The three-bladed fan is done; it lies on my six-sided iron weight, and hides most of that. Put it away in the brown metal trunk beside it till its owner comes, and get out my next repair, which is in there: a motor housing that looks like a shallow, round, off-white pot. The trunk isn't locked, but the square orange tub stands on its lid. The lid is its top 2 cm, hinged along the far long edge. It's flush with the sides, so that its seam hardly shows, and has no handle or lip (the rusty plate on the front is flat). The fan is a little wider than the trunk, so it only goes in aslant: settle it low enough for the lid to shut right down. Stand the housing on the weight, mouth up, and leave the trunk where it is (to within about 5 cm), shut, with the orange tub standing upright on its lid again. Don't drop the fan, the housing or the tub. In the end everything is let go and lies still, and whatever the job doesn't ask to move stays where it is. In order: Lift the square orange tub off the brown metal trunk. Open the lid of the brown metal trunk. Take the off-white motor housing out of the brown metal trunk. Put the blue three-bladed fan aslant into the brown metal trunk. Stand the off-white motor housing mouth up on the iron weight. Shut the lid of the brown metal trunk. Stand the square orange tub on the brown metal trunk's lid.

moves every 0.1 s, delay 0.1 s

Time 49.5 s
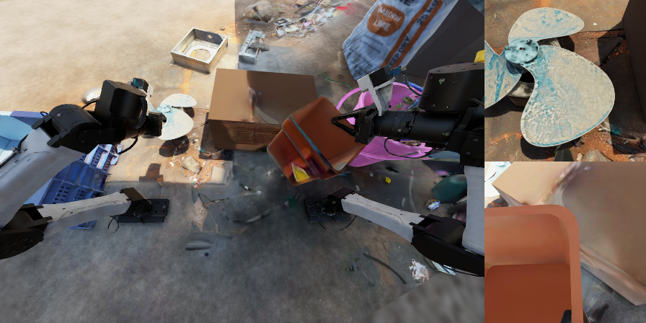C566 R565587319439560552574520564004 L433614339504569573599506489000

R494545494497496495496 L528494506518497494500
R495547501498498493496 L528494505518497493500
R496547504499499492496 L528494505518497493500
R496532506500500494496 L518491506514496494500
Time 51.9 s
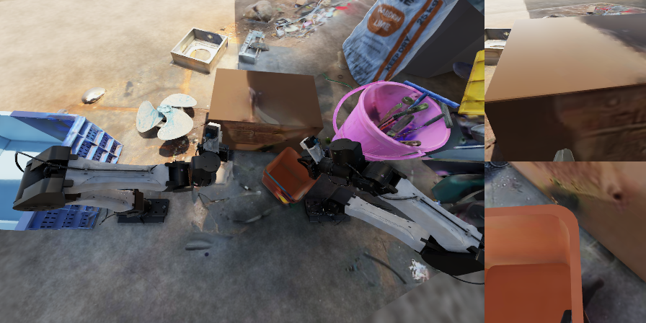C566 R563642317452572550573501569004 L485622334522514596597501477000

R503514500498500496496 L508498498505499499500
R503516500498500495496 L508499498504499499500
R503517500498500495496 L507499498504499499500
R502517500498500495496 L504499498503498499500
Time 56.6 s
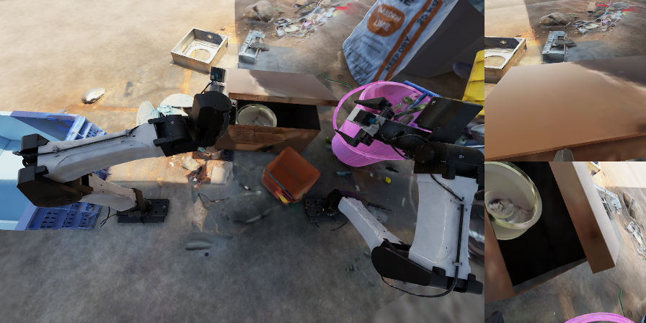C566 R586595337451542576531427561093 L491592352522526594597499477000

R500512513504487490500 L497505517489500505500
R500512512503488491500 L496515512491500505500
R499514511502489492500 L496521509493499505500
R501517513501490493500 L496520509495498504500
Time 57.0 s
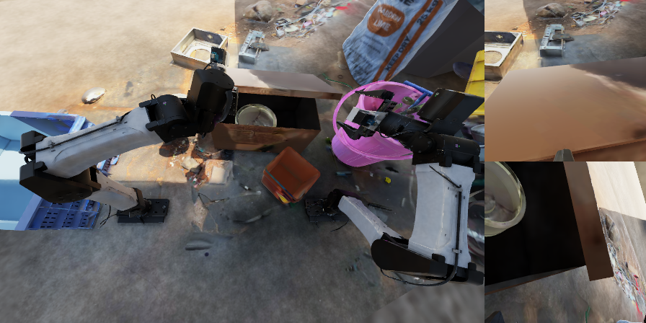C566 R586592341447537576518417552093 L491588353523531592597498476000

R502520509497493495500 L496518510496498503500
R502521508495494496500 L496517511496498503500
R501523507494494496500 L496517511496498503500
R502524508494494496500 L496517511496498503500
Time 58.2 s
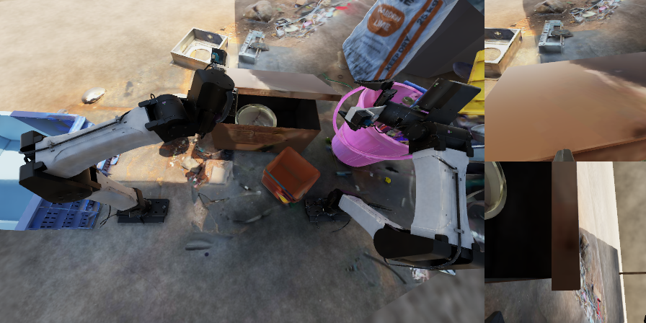C566 R586589348441530575500407537093 L491589353524533591597499475000

R502526500487500501500 L496516511497497503500
R502527500487500501500 L496516511497497503500
R502527500487500501500 L496516511497497503500
R502527500486500501500 L496516511497497503500
R502527500486500501500 L496516511497497503500
R502527500486500501500 L496516511497497503500
R502527500486500501500 L496516511497497503500
R502527500486500501500 L496516511497497503500
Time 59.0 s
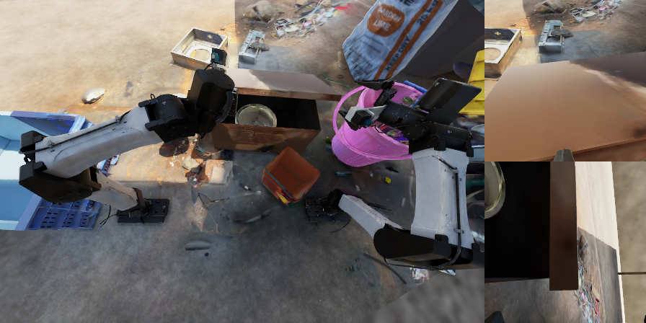C566 R586589349441529575500407536093 L491589353524533591597499475000

R502525498487500501500 L496516511497497503500
R501521496489500502500 L496516511497497503500
R501516495491501502500 L496516511497497503500
R500513494492501502500 L496516511497497503500
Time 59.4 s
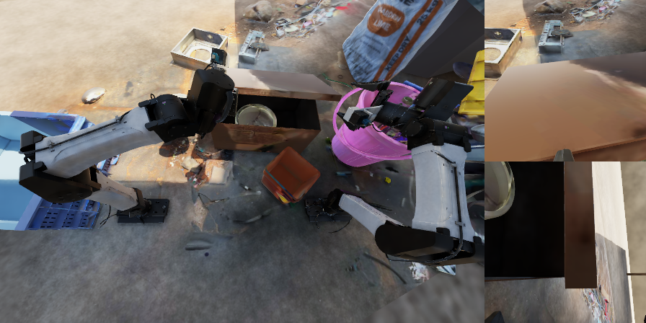C566 R587593350440533573500409541093 L491589353524533591597499475000

R499512493493500502500 L496516511497497503500
R499512493493500502500 L496516511497497503500
R499512494493500502500 L496516511497497503500
R499512493493500502500 L496516511497497503500
R499512494493500502500 L496516511497497503500
R499512494493500502500 L496516511497497503500
R499512494493500502500 L496516511497497503500
R499512493493500502500 L496516511497497503500
R493512497493500502500 L496516511497497503500
R486511502493500501500 L496516511497497503500
R476510509493501501500 L496516511497497503500
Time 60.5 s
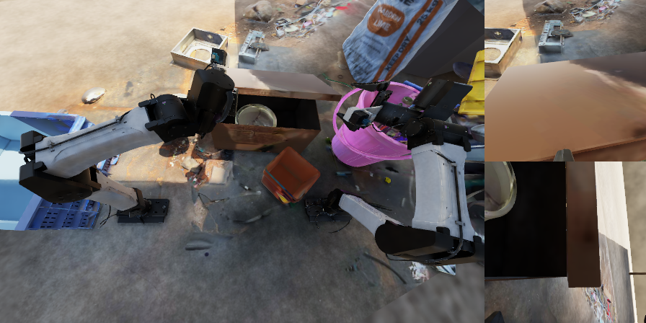C566 R585593350440534572500410543093 L491589353524533591597499475000

R470509517494502501500 L496516511497497503500
R470508523494504501500 L496516511497497503500
R472507527495506501500 L496516511497497503500
R485505521496507501460 L496516511497497503500
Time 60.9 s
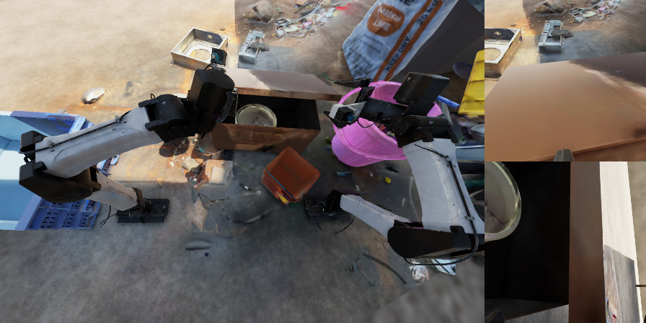C566 R574595353436537568497411545093 L491589353524533591597499475000

R497501514498508501460 L496516511497497503500
R505498508499507501475 L496516511497497503500
R504499504499505500495 L496516511497497503500
R503500502499504500500 L496516511497497503500
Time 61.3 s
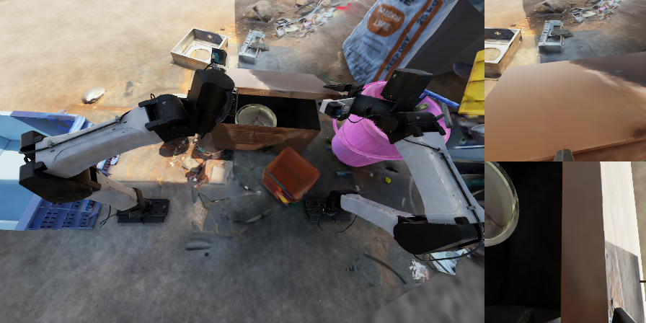C566 R571595357439537569499412547050 L491589353524533591597499475000

R503500501499503500500 L496516511497497503500
R503500501499503500500 L496516511497497503500
R502501501498503501500 L496516511497497503500
R502501501498503501500 L495514499497497503500
R502501500498503500500 L495512487497497503500
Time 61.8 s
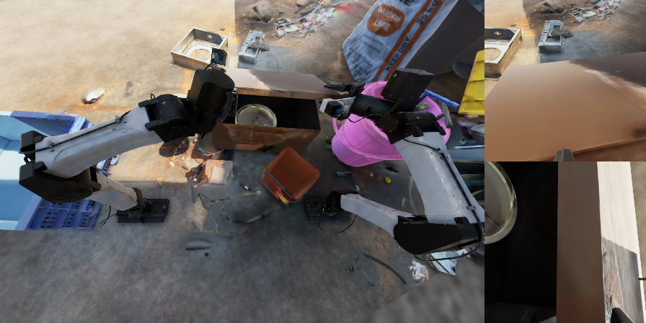C566 R571595358439537570500411546050 L491589353524533591597499475000

R502496504496502503500 L490514475498497507540
R503490508495502507500 L484515465499497510540
R502488509495501507500 L481512468500497510529
R501478514492500513500 L471512480502496513505
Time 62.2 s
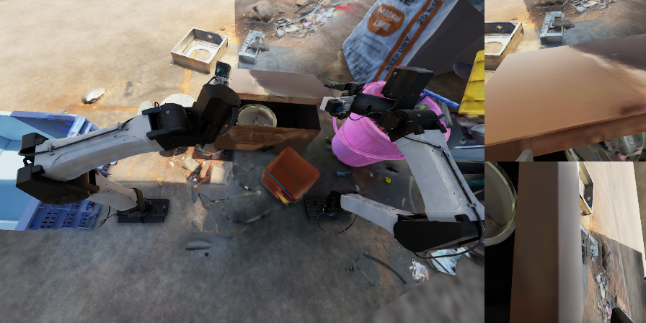C566 R571594359438538569502413550050 L491594344522537590596507474042

R502472519489500517500 L465515491504495517500
R503467524486500521500 L461524494504496523500
R503469525484499522500 L461526495505497526500
R502473525482499522500 L461526495505498526500
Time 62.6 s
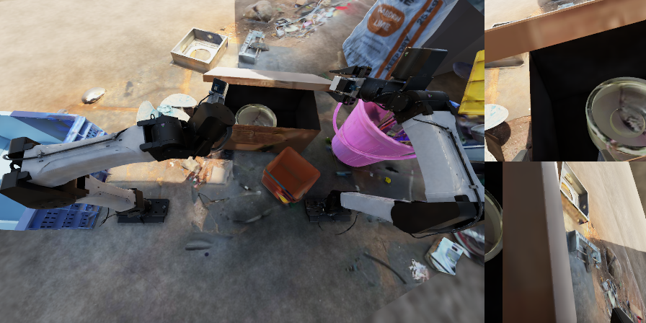C566 R572586365432534565514419557050 L483600341514537592595522477044

R502475526481498523500 L461524494505498526500
R502478526480498522500 L462522494505499524500
R502480526479497522500 L462523494506499524500
R501488517483498516500 L472514496505499517500
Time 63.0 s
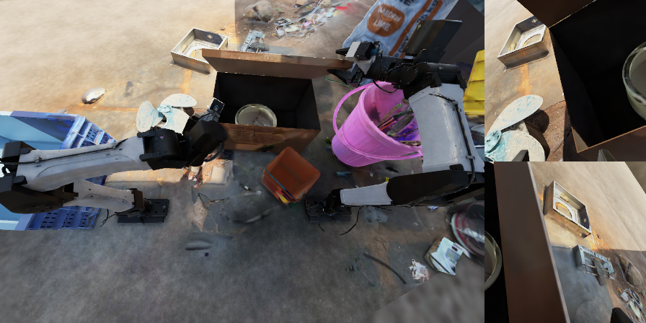C566 R573577375425528559528432568050 L473610339504536593585548478044

R501491517482498515500 L472514497505498516500
R501492518481498516500 L471516497505498516500
R501492517484498514500 L472516496504498515500
R501494520483498515500 L471518496504498516500
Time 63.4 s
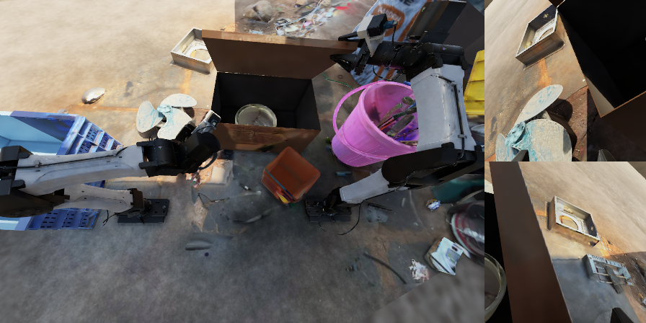C566 R574572383420524555536446576050 L465617338498534594574564479044

R501495524481498515500 L470519496504499516500
R501495523482499514500 L471519496504499515500
R501499528481500515500 L469520496504498516500
R501503532480501516500 L469520497505498516500
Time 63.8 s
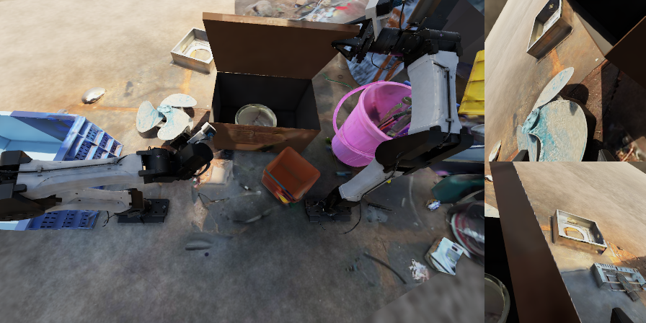C566 R575568391416519550541462583050 L456625336493531595560577479044

R502504532482502514500 L471518497504498515500
R502510538483504514500 L471518496504498515500
R502514542483507514500 L472516497504498514500
R502516546484508513500 L470519496504498515500
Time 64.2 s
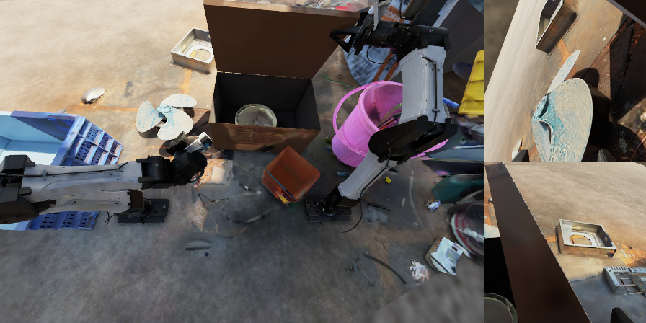C566 R575568401414514549546479586050 L449633334489527596546587481044

R502520550484509514500 L469520496504498516500
R503523550485510514500 L471517497504498516500
R502524546486510513500 L472515497504498514500
R500520535488508510500 L479508499504498510500
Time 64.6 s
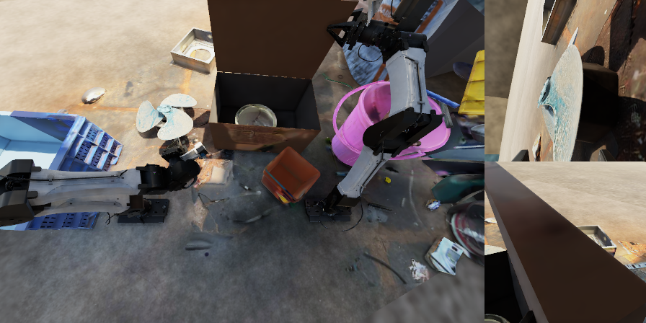C566 R576571412415509552552493585050 L441640332486524596532593482044

R500522531489508509500 L482505499503497508500
R499522528489507508500 L484504500503497507500
R499523526490506508500 L483506499503497507500
R498525525491505507500 L482507498502497507500
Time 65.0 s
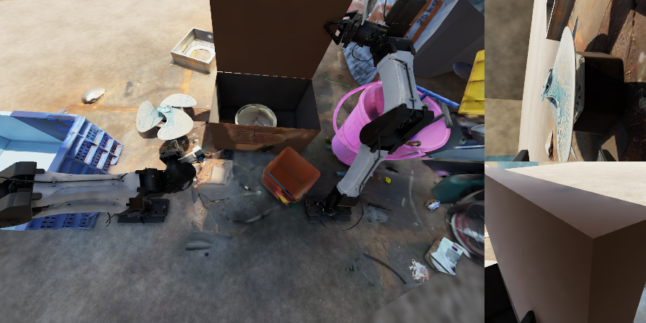C566 R577573419418505557557503582050 L437644332484520597521596483044

R498525523491505506500 L485504499502497505500
R498524521491505505500 L486502499502497504500
R498523519492504505500 L486504499502497503500
R498522518492504505500 L486505499502498504500
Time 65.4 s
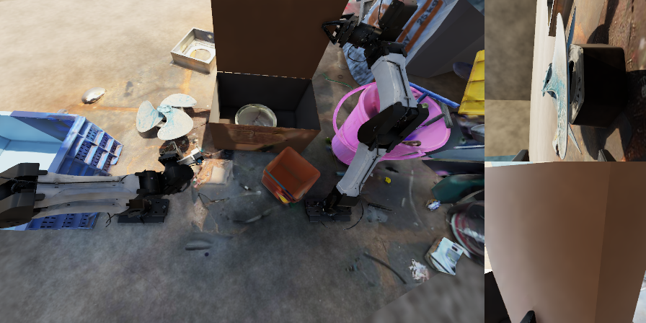C566 R577576422419503558558508581050 L435645331483519597517597484044

R498523518492504505500 L486505499502498504500
R498523516492504504500 L488502500502497503500
R497522514493503503500 L491500500502497501500
R497521511493502502500 L492499500501497500500
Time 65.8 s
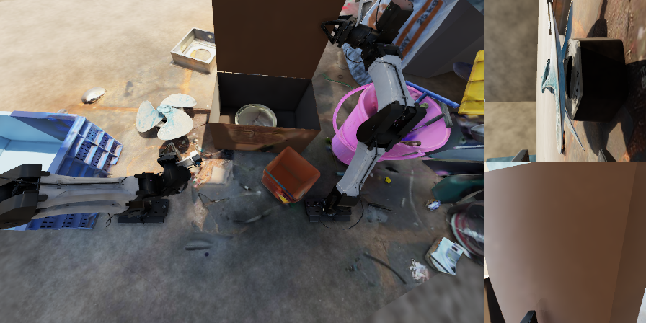C566 R577577425420501560560511579050 L433646331483518597513598485044

R496520510494502501500 L492500500
R496520509494502501500 L492500500
R496520509494501501500 L492500500
R496520509494501501500 L492500500
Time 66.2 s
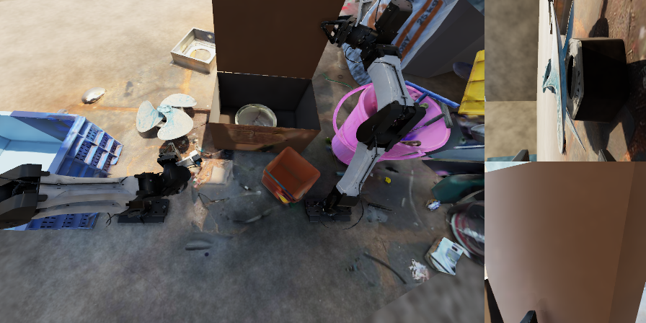C566 R577577425420501560560512579050 L433646331483518597513598485044

R496519509494501501500 L493500500
R496519509494501501500 L493500500
R496519509494501501500 L493500500
R496519508494501501500 L493500500
R496518508494501501500 L493500500501497499500
